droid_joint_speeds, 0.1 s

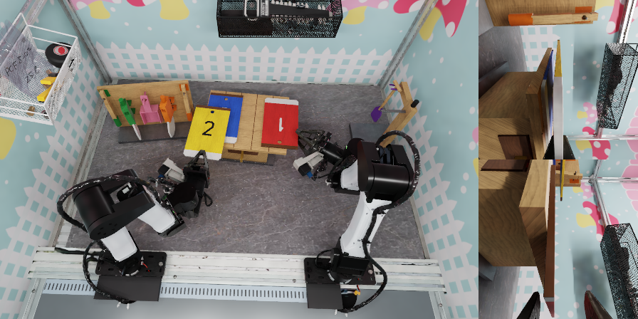R joints -6 114 33 85 -63 -89, 389 -191 141, 54 84 2, -4 0 100, 38. L joints -53 98 15 83 -47 -90, 303 110 151, 99 -10 -1, 1 -1 100, 4. Camera -139 -19 922, 48 2 -87, 4 -100 0

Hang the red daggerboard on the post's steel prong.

[0.05, 0.03, 0.05, 0.00, 0.04, 0.00, 0.60, 0.00, 0.00, 0.00, 0.00, 0.00, 0.00, 1.00]
